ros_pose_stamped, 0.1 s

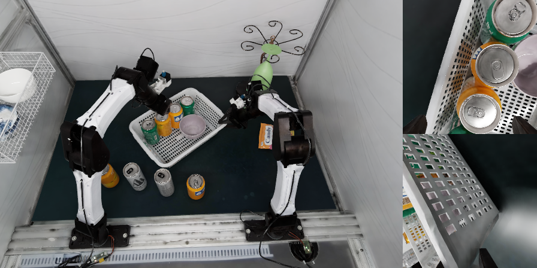R 413 -154 89, 9 73 -68, -14 -66 -74, 21. L 450 105 167, 31 -21 -93, -57 -82 -1, 82. Camera -151 -40 892, 54 -2 -84, -4 -100 0
right_pose: {position: {x: 0.4131, y: -0.1542, z: 0.0895}, orientation: {x: -0.912, y: 0.084, z: -0.014, w: 0.402}}
right_gripper: {position: 0.0211}
left_pose: {position: {x: 0.4498, y: 0.1048, z: 0.1674}, orientation: {x: 0.937, y: -0.295, z: 0.181, w: 0.053}}
left_gripper: {position: 0.0822}

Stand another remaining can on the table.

right_pose: {position: {x: 0.4225, y: -0.1422, z: 0.0949}, orientation: {x: -0.900, y: 0.084, z: -0.022, w: 0.428}}
right_gripper: {position: 0.0000}
left_pose: {position: {x: 0.4350, y: 0.1029, z: 0.1464}, orientation: {x: 0.961, y: -0.234, z: 0.146, w: 0.033}}
left_gripper: {position: 0.0832}
